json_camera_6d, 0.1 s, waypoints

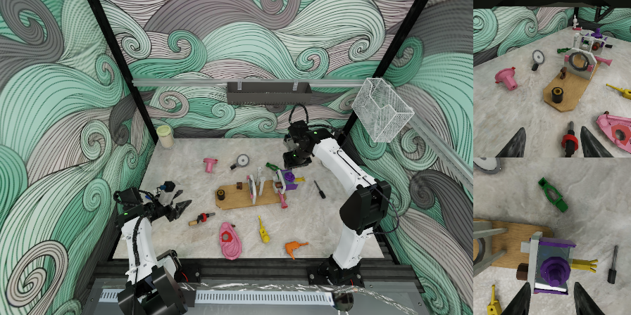R 238 36 850, -8 41 91, 97 -20 17, 44. L -202 154 745, 67 -26 69, 69 54 -47, 58. Camera 861, 0 -65 -76
{"right": {"position": [0.238, 0.036, 0.850], "rotation": [-0.247, -0.892, 0.377, 0.966, -0.196, 0.170], "gripper": 0.044}, "left": {"position": [-0.202, 0.154, 0.745], "rotation": [0.254, -0.798, -0.547, 0.694, 0.544, -0.471], "gripper": 0.058}}

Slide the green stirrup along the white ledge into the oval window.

{"right": {"position": [0.234, 0.020, 0.858], "rotation": [-0.414, -0.843, 0.343, 0.902, -0.332, 0.275], "gripper": 0.044}, "left": {"position": [-0.201, 0.154, 0.745], "rotation": [0.247, -0.801, -0.545, 0.692, 0.540, -0.479], "gripper": 0.059}}
